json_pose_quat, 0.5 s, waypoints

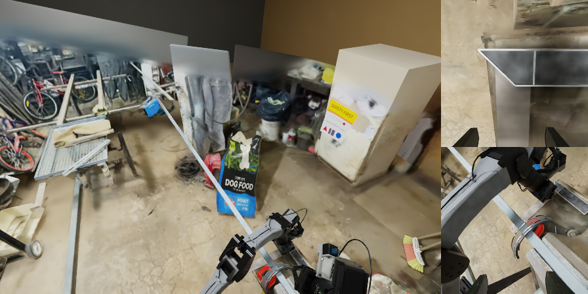R 340 32 363, 37 62 -69, 53 -75 -40, 50. L 548 177 33, 22 -13 -97, -33 -94 5, 58. Camera -32 -7 1067, 54 57 -62, 73 -69 0
{"right": {"position": [0.340, 0.032, 0.363], "rotation": [0.285, -0.896, -0.207, -0.270], "gripper": 0.050}, "left": {"position": [0.548, 0.177, 0.033], "rotation": [0.048, 0.978, -0.163, 0.120], "gripper": 0.058}}

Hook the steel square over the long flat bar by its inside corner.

{"right": {"position": [0.341, 0.031, 0.363], "rotation": [0.284, -0.896, -0.207, -0.271]}, "left": {"position": [0.552, 0.174, 0.021], "rotation": [0.050, 0.977, -0.163, 0.128]}}
